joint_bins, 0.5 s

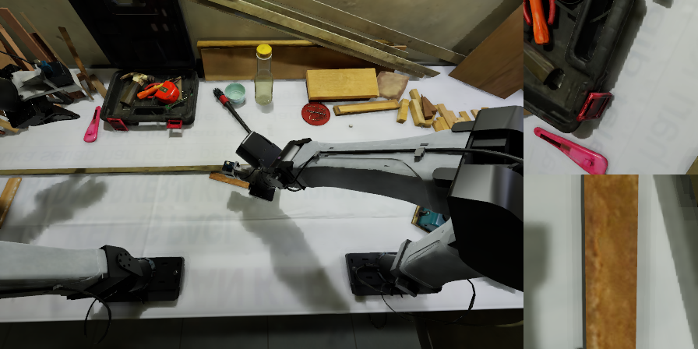R joints 53 112 64 -24 -6 -20, 230 22 12, 10 31 -95, 96 -28 1, 23. L joints 30 99 90 -61 20 96, 369 459 204, 45 -13 -88, -84 -38 -38, 35. Camera 63 10 539, 36 -1 -93, -2 -100 0

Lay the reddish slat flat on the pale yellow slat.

135 127 127 129 130 134 30 128 128 128 128 128 128 97
